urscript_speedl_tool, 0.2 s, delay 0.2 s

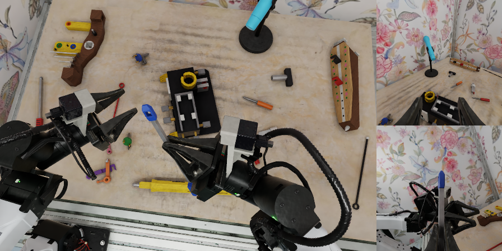R -29 400 73, -88 -27 40, 26 43 86, 7. L -127 479 171, 83 2 56, 56 0 -83, 45. Camera 764, -1 97 25, 100 1 0

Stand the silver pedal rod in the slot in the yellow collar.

speedl(in_tool([0.118, -0.048, -0.012, 0.20, 0.33, -0.09]), a=5) # right
rq_move(255) # right
speedl(in_tool([0.075, 0.115, 0.026, -0.64, -0.17, -0.27]), a=5) # left
rq_move(131) # left
